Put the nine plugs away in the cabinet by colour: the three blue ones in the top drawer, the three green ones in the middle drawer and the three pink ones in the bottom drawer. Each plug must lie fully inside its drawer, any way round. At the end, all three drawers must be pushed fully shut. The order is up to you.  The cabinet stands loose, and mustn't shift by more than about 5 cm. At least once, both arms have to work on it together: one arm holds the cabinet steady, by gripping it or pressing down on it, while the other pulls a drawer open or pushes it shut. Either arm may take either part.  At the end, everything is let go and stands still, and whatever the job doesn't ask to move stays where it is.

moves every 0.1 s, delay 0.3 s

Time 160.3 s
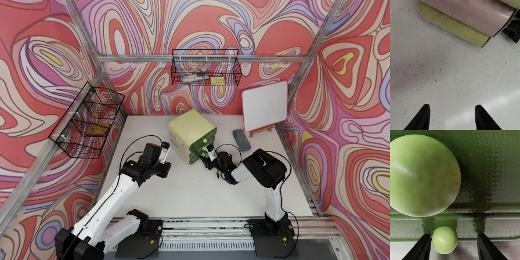C550 R513714381440536571576500565051 L466682346519584550593501462050

R517493474500499500500
R522485470500499499500
R519473474
R516473479502499500500
R514481481
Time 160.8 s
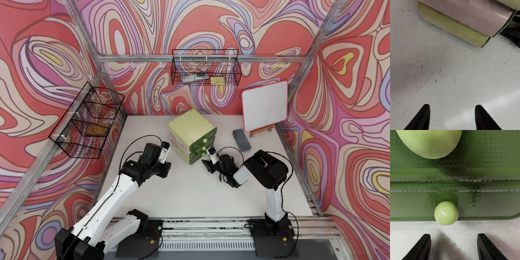C550 R517716376441540570576501565051 L466682346520584551593501462050

R512489483
R511494486
R509496488
R508496490
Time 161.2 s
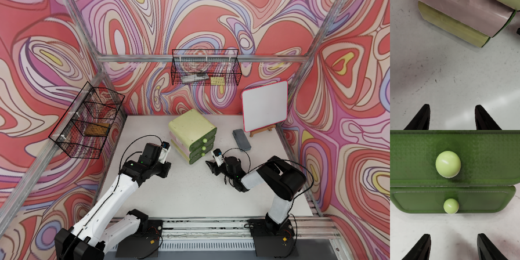C550 R521707369440537571576500565051 L466682346520584551593501462050

R507496490
R507495490
R507495490
R506496491
